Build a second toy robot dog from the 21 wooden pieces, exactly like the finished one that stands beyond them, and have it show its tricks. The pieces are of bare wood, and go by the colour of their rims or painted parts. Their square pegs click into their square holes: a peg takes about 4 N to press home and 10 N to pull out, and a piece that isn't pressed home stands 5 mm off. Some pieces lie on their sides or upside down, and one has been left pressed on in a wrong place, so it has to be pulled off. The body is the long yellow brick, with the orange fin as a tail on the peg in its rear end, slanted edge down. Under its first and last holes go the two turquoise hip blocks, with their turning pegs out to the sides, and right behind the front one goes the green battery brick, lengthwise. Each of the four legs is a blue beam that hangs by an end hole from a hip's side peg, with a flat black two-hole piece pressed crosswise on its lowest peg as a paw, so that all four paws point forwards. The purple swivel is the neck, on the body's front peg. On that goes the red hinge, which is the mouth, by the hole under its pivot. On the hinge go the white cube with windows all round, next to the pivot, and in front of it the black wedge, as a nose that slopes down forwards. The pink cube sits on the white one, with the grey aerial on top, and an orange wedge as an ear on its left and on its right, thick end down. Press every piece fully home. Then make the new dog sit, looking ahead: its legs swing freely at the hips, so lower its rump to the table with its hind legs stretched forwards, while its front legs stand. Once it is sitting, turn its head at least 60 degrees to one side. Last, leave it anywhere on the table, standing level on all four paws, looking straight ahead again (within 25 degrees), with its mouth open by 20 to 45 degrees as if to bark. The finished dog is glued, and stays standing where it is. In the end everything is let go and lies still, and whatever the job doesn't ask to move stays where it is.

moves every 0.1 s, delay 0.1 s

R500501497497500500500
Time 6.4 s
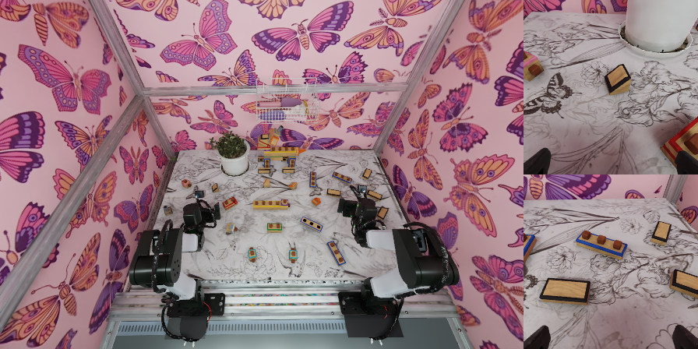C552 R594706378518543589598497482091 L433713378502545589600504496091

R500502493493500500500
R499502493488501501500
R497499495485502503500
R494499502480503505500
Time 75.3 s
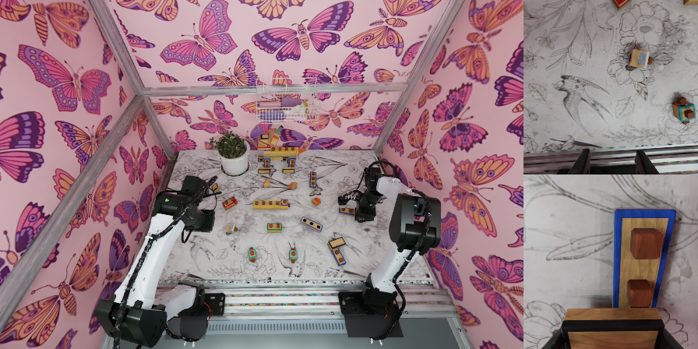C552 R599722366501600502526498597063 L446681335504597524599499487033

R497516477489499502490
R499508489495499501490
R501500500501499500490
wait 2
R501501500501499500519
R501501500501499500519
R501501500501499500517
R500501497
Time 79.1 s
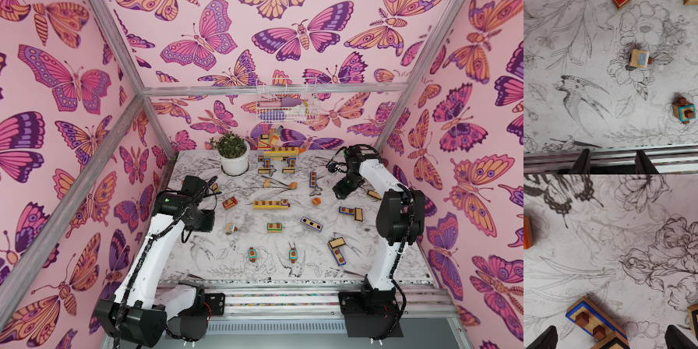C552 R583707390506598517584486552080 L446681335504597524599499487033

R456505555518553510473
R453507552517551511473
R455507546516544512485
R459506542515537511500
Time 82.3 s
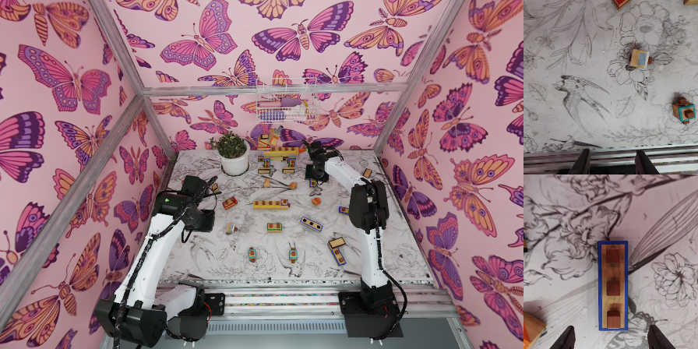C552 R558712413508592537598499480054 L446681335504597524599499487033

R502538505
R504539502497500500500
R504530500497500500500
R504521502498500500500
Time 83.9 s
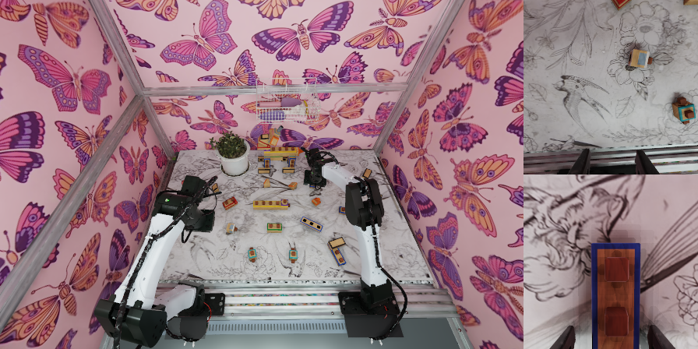C552 R558725415508593536598499481054 L446681335504597524599499487033

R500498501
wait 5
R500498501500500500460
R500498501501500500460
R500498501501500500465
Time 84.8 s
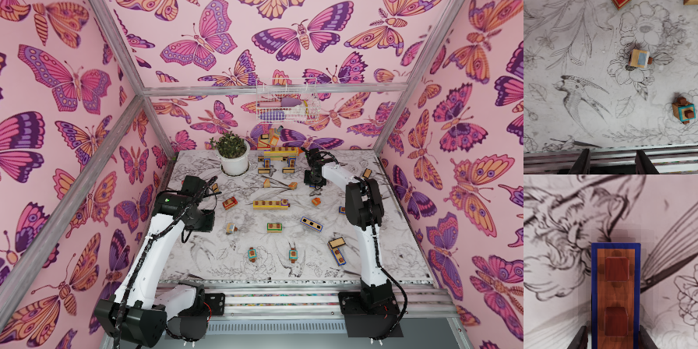C552 R558725415508593536598499481033 L446681335504597524599499487033

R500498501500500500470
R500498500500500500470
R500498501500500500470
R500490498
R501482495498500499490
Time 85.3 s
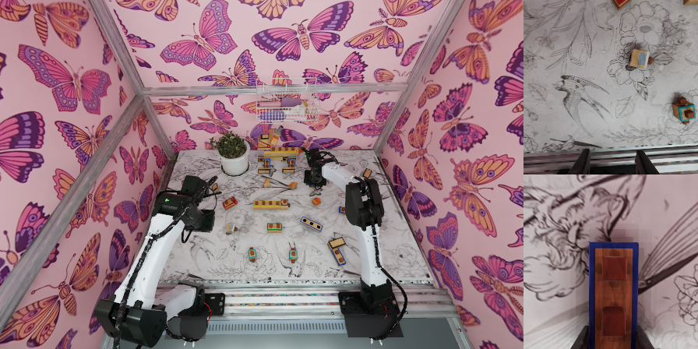C552 R558725415508593536598499481031 L446681335504597524599499487033

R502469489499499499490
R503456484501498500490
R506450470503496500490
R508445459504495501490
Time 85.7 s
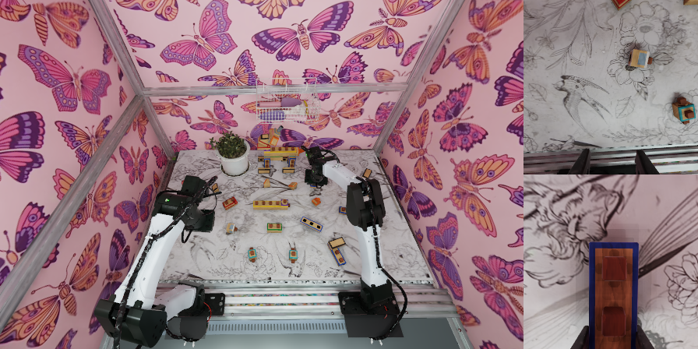C552 R559720412508594534598498482031 L446681335504597524599499487033

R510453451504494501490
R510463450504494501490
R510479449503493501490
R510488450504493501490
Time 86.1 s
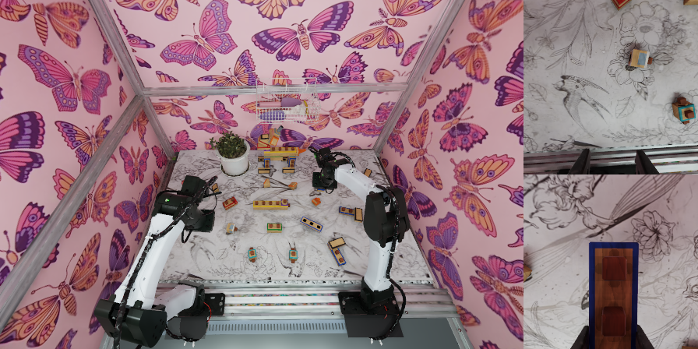C552 R563708399507593536599498486031 L446681335504597524599499487033

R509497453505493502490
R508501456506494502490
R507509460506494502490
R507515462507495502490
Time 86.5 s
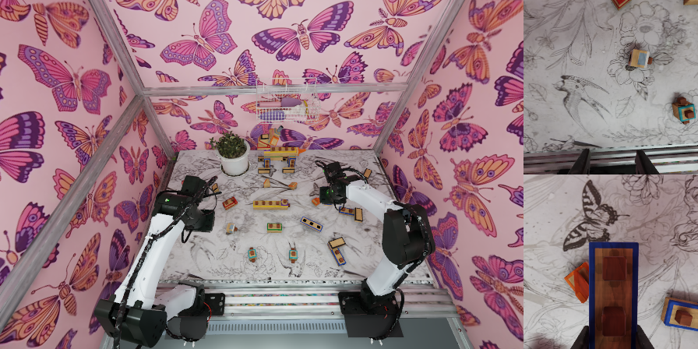C552 R567709378504593535600498493031 L446681335504597524599499487033

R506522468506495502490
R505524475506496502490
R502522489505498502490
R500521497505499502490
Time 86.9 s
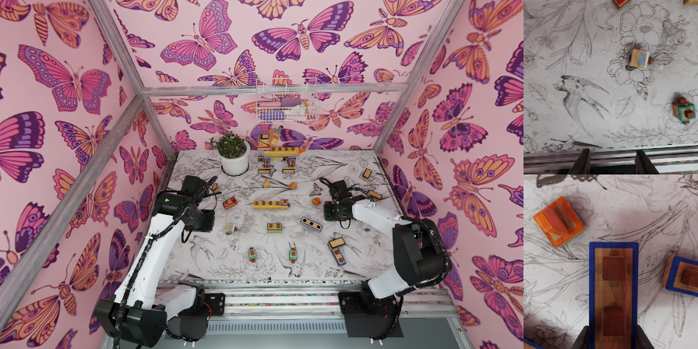C552 R570718365503594535600498497031 L446681335504597524599499487033

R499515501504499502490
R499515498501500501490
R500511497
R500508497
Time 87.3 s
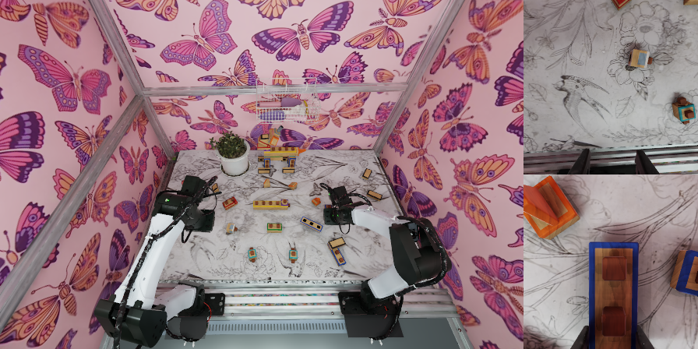C552 R570723365502593537600499498031 L446681335504597524599499487033

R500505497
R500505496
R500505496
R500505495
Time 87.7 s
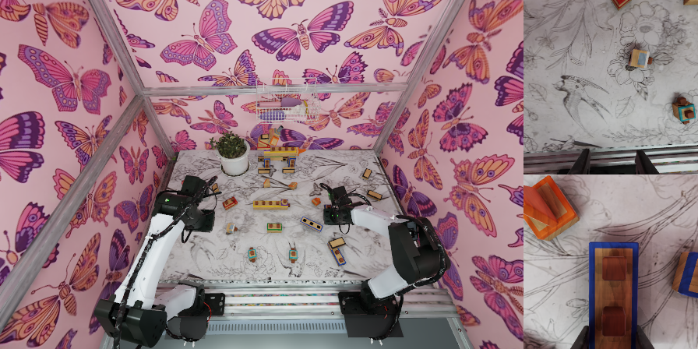C552 R570723365502593537600499498031 L446681335504597524599499487033

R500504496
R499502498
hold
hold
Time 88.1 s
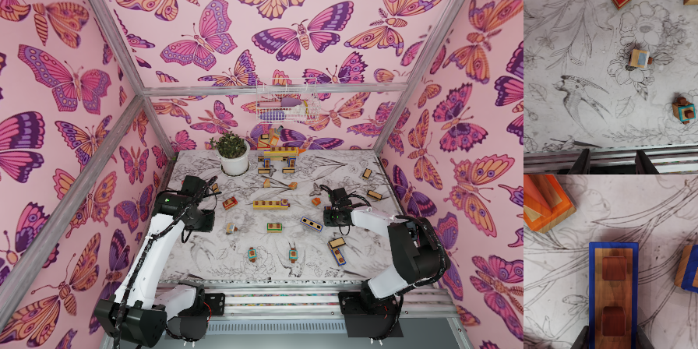C552 R571724364502593537600499498031 L446681335504597524599499487033

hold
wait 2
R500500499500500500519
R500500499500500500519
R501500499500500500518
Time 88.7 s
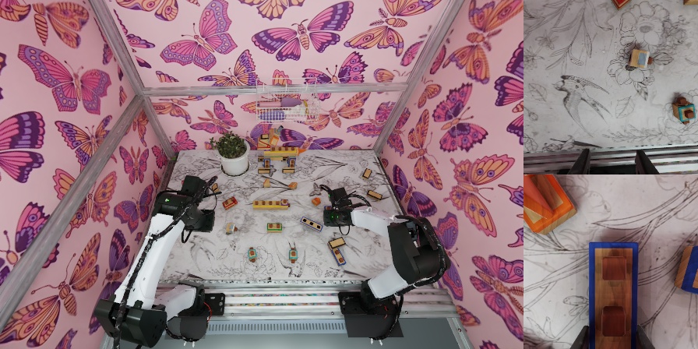C552 R571724364502593537600499498040 L446681335504597524599499487033

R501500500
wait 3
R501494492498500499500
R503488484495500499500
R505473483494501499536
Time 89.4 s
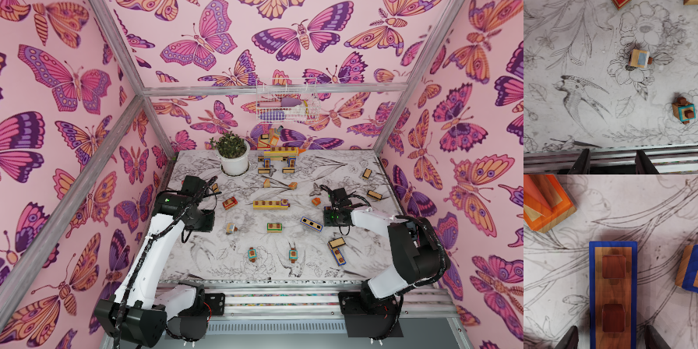C552 R571724364502593537600499498049 L446681335504597524599499487033

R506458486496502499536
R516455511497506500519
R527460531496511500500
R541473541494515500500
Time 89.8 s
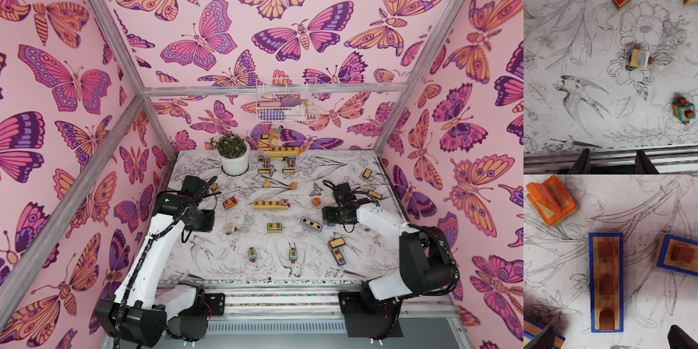C552 R573714363503594534600499494084 L446681335504597524599499487033

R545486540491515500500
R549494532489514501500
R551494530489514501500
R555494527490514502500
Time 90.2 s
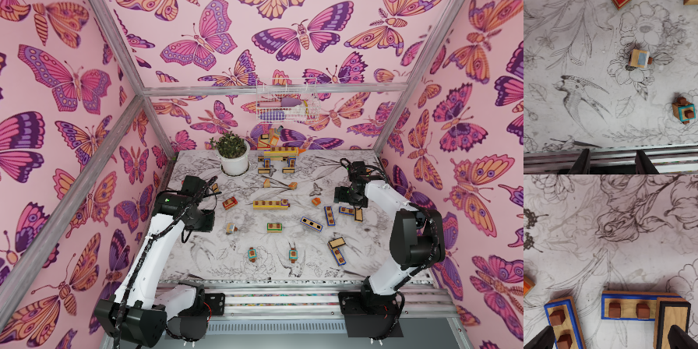C552 R590708379508595529597499474084 L446681335504597524599499487033

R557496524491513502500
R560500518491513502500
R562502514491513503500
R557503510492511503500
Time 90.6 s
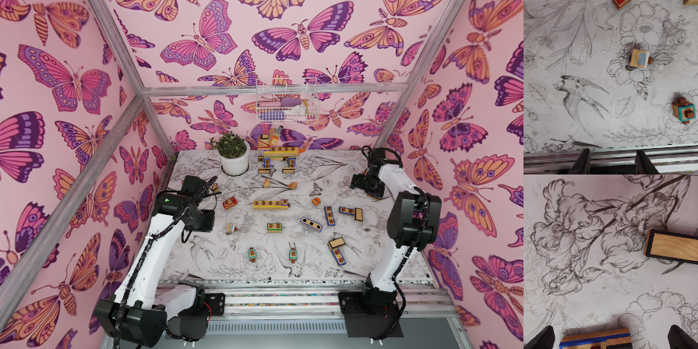C552 R611707390511597522590499456084 L446681335504597524599499487033

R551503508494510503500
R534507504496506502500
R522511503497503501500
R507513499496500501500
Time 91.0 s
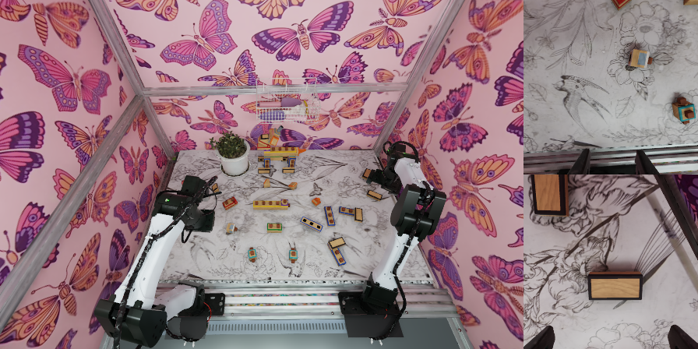C552 R629708394513598518583499444084 L446681335504597524599499487033

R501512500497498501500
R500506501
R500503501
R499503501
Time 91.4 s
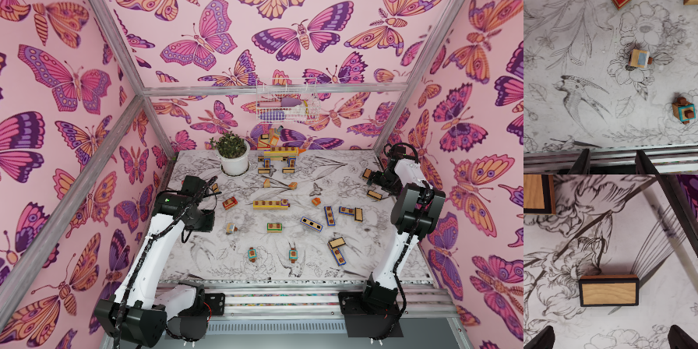C552 R631712393512598515582499443084 L446681335504597524599499487033

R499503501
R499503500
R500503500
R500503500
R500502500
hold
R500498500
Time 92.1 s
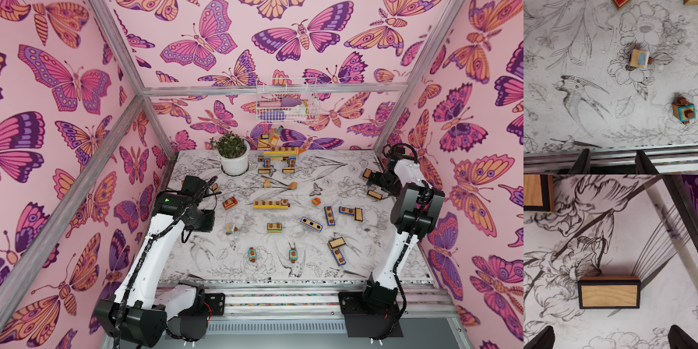C552 R631713393512598514583498445084 L446681335504597524599499487033

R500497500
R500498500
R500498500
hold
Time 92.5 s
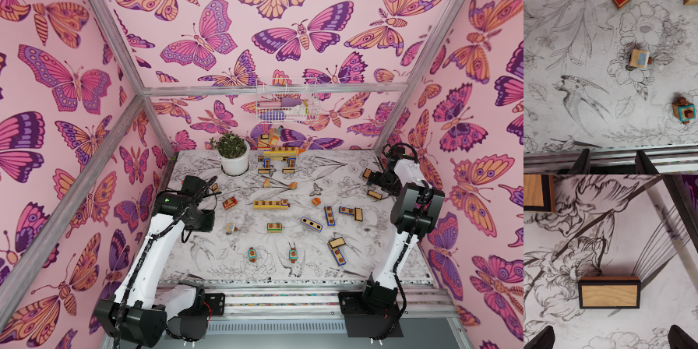C552 R631713394512598514583498445084 L446681335504597524599499487033

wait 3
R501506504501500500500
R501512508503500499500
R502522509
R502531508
